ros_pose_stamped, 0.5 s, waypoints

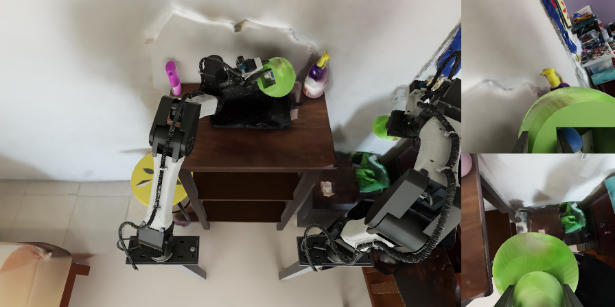R 317 -422 173, 54 -9 -84, -18 -98 0, 39. L 538 -65 187, 32 -94 9, -80 -32 -51, 22. Camera -124 32 844, 46 2 -89, 1 -100 -2
right_pose: {position: {x: 0.3171, y: -0.4222, z: 0.1729}, orientation: {x: 0.955, y: -0.087, z: 0.283, w: 0.023}}
right_gripper: {position: 0.0390}
left_pose: {position: {x: 0.5380, y: -0.0646, z: 0.1867}, orientation: {x: 0.425, y: -0.525, z: 0.692, w: 0.256}}
left_gripper: {position: 0.0217}

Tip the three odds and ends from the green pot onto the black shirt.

right_pose: {position: {x: 0.3172, y: -0.4221, z: 0.1730}, orientation: {x: 0.956, y: -0.088, z: 0.278, w: 0.025}}
right_gripper: {position: 0.0000}
left_pose: {position: {x: 0.5359, y: -0.0546, z: 0.1967}, orientation: {x: 0.189, y: -0.589, z: 0.771, w: 0.148}}
left_gripper: {position: 0.0000}
